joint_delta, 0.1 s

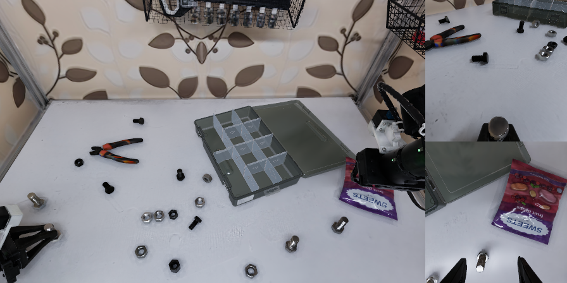R joints -8 74 58 -50 1 0, 296 -345 142, 40 -6 -91, -14 -99 0, 49. L joints 46 94 26 -25 68 92, 239 329 44, 66 -65 -37, -70 -72 1, 15. Camera 10 -13 571, 68 -2 -74, -3 -100 0

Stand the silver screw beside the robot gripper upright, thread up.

L501498499513550492485
